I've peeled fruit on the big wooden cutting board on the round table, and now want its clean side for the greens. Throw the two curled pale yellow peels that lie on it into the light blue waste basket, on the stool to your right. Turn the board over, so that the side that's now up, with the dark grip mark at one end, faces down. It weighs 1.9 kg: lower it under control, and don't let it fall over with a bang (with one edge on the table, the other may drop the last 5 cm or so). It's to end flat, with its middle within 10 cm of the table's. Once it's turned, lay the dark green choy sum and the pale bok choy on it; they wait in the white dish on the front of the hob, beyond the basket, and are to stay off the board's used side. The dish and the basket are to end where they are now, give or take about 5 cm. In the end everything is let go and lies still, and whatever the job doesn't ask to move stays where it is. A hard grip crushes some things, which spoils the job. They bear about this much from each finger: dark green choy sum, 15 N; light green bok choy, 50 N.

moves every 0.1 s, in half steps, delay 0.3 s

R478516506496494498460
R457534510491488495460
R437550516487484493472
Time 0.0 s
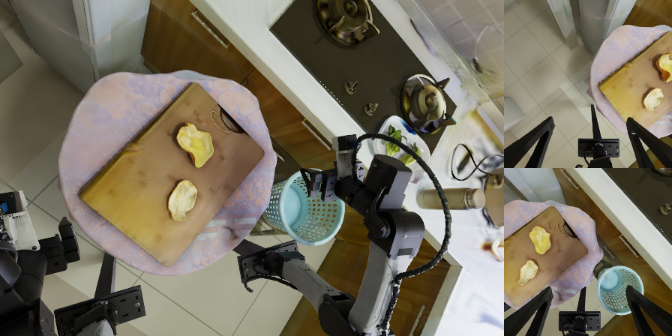C568 R610663265491587548598500518094 L466664237493589545598499517093

R434558521485486493492
R436556524487488493500
R458538520493494495500
R458536520493494495500
R452540521493492493500
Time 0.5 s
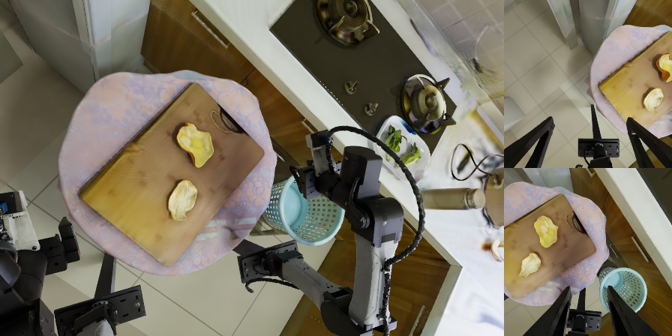C568 R600670266488591539595499530047 L466664237493589545598499517093

R436552522491488493500
R451544517491492495500
R455542516491492495500
R452540519491492493500
R436550520489488491500
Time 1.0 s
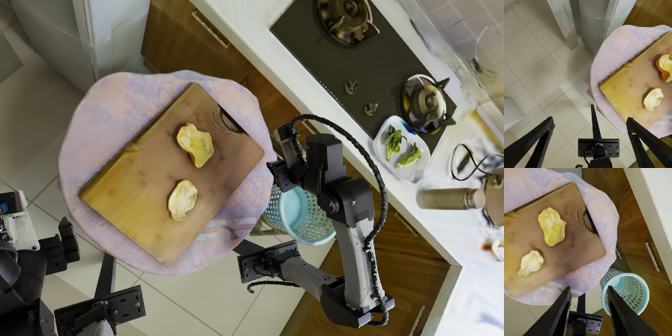C568 R588679270489594532592497540047 L466664237493589545598499517093

R449538517491490495500
R452530519496492496500
R448526521496490496500
R434534525493488495500
R446530519494490497500
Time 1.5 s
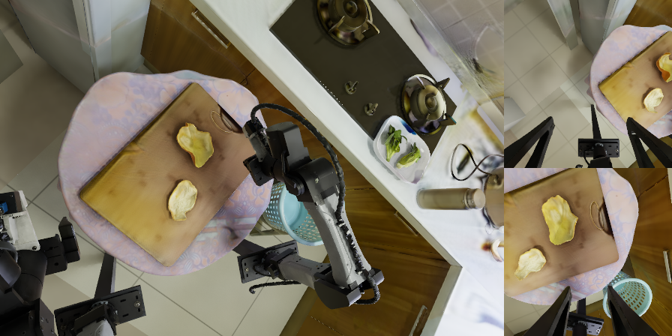C568 R578690271492597522587497549047 L466664237493589545598499517093

R449534517493490495500
R447532517493488495500
R434538523491486495500
R447534513491488495500
R449536511489488493500
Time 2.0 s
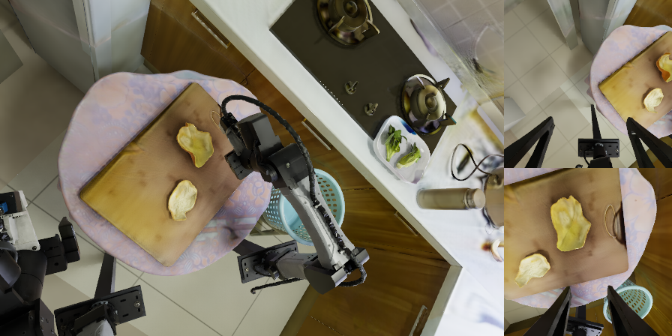C568 R568698275494599516583497556047 L466664237493589545598499517093

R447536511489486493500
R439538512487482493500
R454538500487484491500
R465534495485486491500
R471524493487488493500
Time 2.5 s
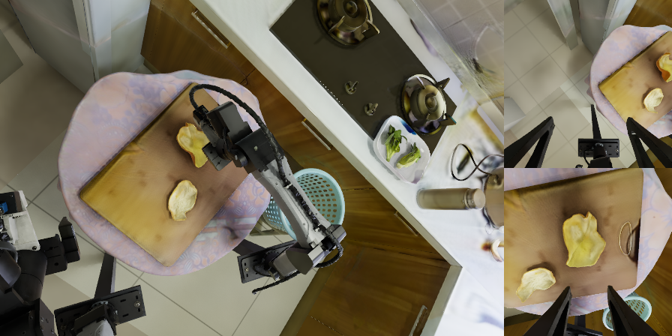C568 R556706280495599511578497563047 L466664237493589545598499517093

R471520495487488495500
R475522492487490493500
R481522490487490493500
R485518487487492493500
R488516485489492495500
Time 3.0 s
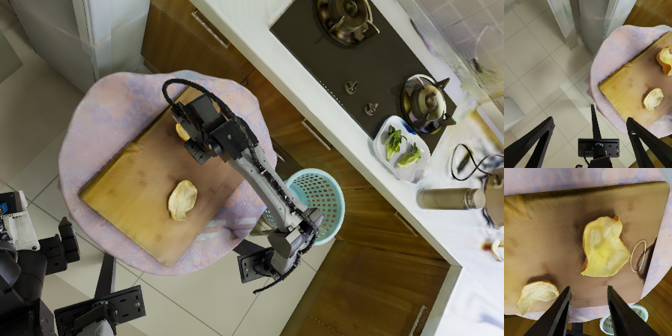C568 R548712282498600507573497569047 L466664237493589545598499517093

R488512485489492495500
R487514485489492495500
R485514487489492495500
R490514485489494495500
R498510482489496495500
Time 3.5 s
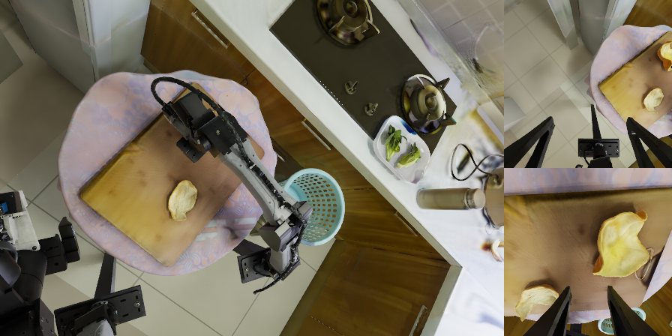C568 R544715283499600504570498571047 L466664237493589545598499517093

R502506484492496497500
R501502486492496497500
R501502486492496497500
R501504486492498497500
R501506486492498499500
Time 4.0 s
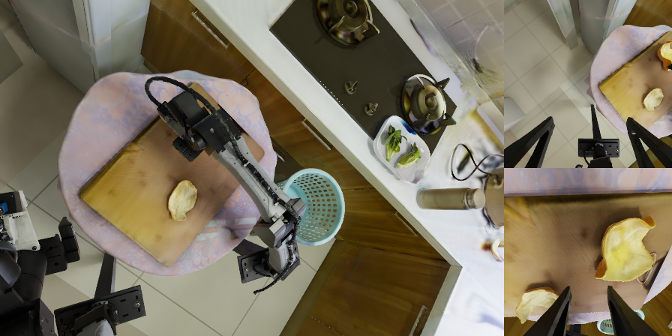C568 R543716283500600503569498572047 L466664237493589545598499517093

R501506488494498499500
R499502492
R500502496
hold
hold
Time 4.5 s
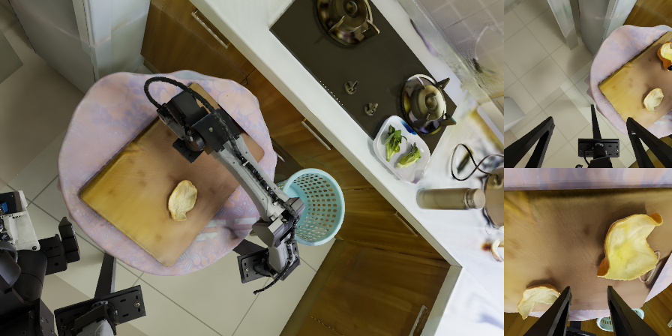C568 R543716282501600500568499573047 L466664237493589545598499517093

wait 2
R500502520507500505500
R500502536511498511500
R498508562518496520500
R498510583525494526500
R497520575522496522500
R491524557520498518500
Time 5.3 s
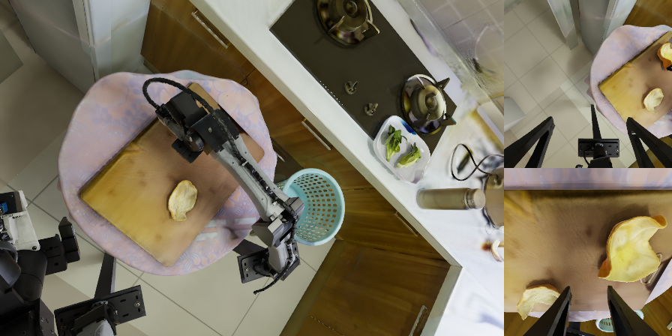C568 R542717283500600500567500575047 L466664237493589545598499517093

R485512536515496515500
R482514522513496511500
R484512520511498509500
R488514517509500507500
R489506515509500507500
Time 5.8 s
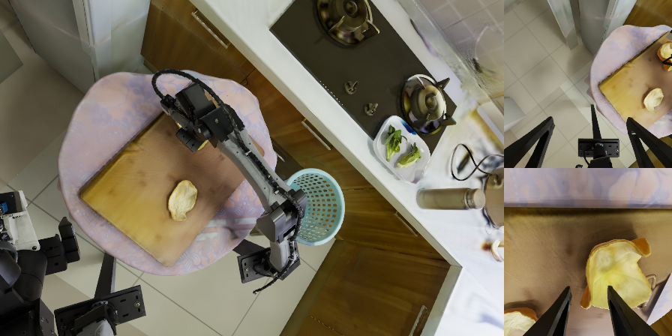C568 R544725291493600505566501575047 L466664237493589545598499517093

R489510513507500505500
R493512511507500505500
R493514511506500503500
R495518509
R493516509504500504500
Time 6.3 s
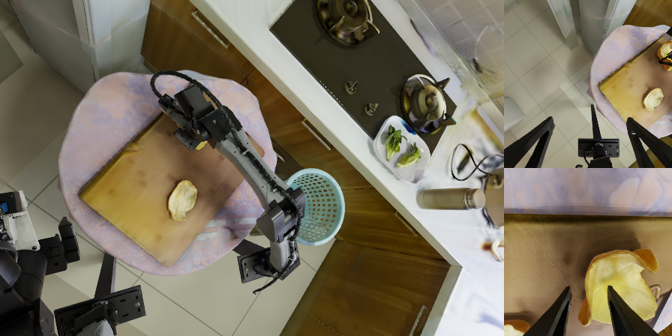C568 R543728293490599508565500576047 L466664237493589545598499517093

R493518509
R495516507
R495512507
R494508505
R494508505
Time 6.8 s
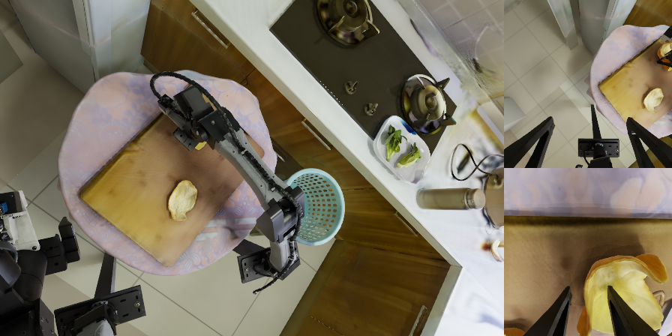C568 R542730293490599509565500576047 L466664237493589545598499517093

R496506504
R496506504
R496506504
R496502502
hold
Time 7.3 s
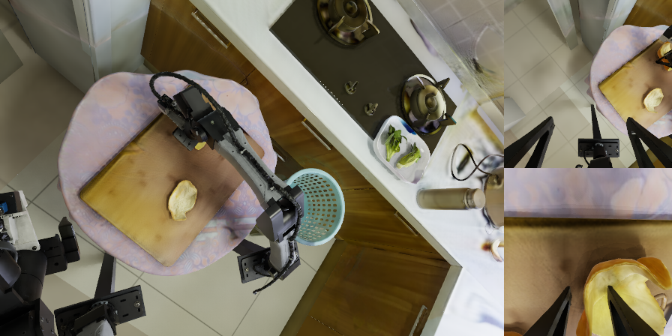C568 R542732294489599509565500576047 L466664237493589545598499517093

hold
hold
hold
R502500500500500500460
R502500500500500500460
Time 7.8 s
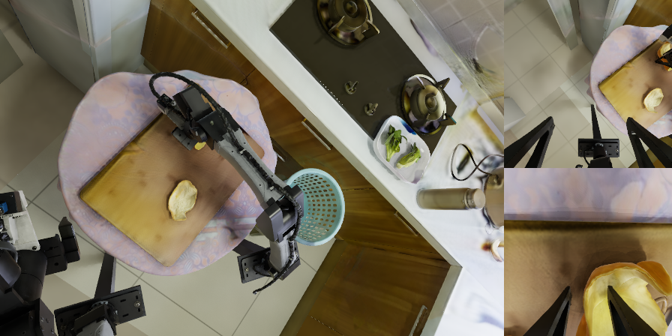C568 R542732294488599510565500576047 L466664237493589545598499517093

R502500496498500500475
R505520491494502497490
R505520491494502497493
R505518491494502499493
R505518491494500499493
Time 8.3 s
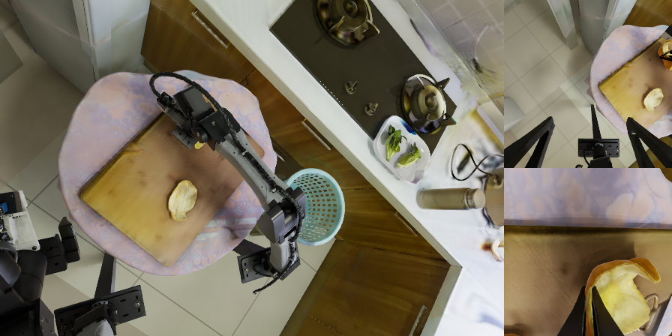C568 R541730295487598513565498576009 L466664237493589545598499517093

R509478487494500499493
R515436485494500499493
R536404474
R555376465
R546386477
R534390495513500505494
R517410504517500506494
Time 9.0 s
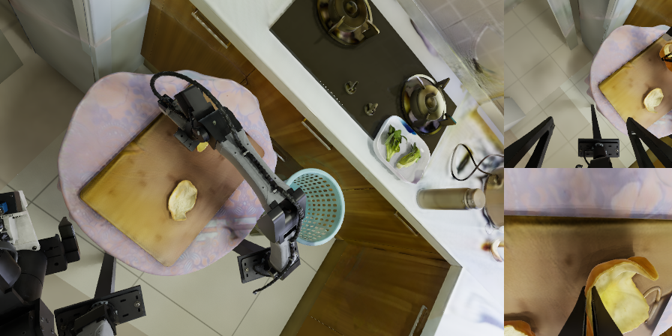C568 R543728291490599507565502576008 L466664237493589545598499517093

R509430505515500505494
R507438507513500505494
R505436512515500505494
R501436512515500505494
R499444514515500505494
